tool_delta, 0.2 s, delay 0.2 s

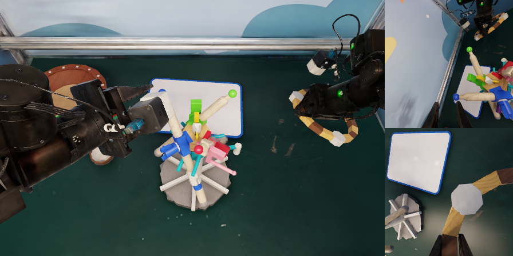R 267 534 398, -39 86 33, 92 35 17, 18. L -65 328 269, 64 27 72, 33 75 -58, 24. Camera 703, 1 84 54, 100 -1 0

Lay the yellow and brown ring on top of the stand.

R494430457502509526482 L529529512495487527510
